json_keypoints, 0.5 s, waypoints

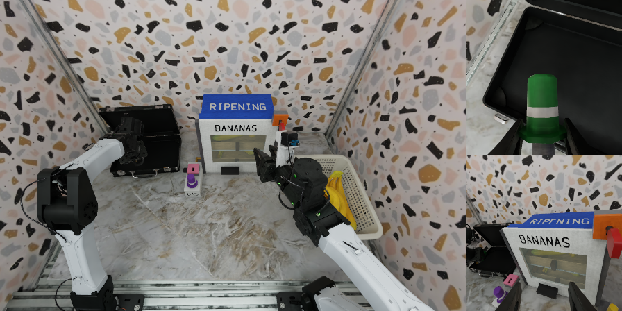R 345 -159 329, 92 38 -10, 36 -91 -19, 50. L 516 349 102, 47 35 -81, 48 -87 -10, 43. Camera -60 -57 795, 64 -2 -77, -1 -100 1
{"right": {"points": [234.8, -205.2, 341.3, 332.3, -127.2, 336.1, 357.5, -190.8, 322.8]}, "left": {"points": [459.9, 306.4, 199.4, 531.1, 321.3, 98.9, 500.7, 375.8, 105.0]}}

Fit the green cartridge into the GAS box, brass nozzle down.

{"right": {"points": [221.9, -184.2, 337.4, 295.1, -82.9, 337.0, 334.4, -135.4, 313.5]}, "left": {"points": [389.6, 270.0, 233.6, 479.5, 290.1, 156.0, 473.7, 309.2, 156.8]}}
